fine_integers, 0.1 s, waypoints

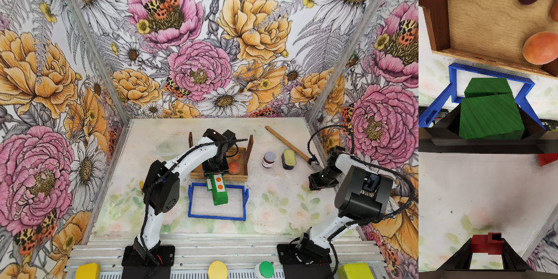R 269 -442 34, 1 -1 -100, 16 -99 1, 47. L 293 39 119, -1 -1 -100, 17 -99 1, 58. Camera -126 71 889, 63 -1 -78, -1 -100 0
26861,-44221,3368,31254,2482,117,4664,29347,3870,11878,31182,2657,-235,5779

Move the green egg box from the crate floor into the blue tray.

26856,-44621,2168,30901,4966,-162,3992,27366,5396,11378,28948,10782,23,4710
